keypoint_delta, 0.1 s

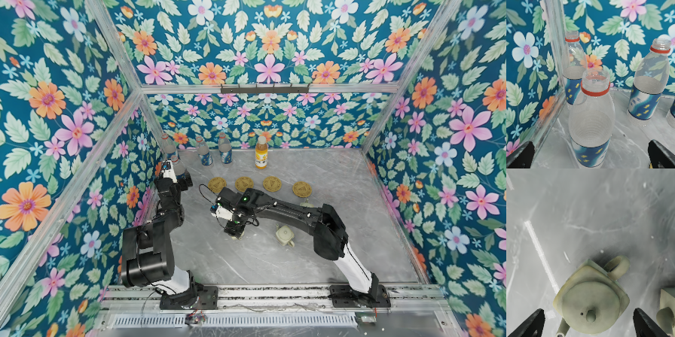R -80 795 343, -26 96 9, 33 0 94, 73. L -341 699 540, -24 20 95, 97 0 24, 93. Camera 888, -1 78 63, 100 1 0

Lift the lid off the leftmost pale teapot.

R500509501505502504503502495
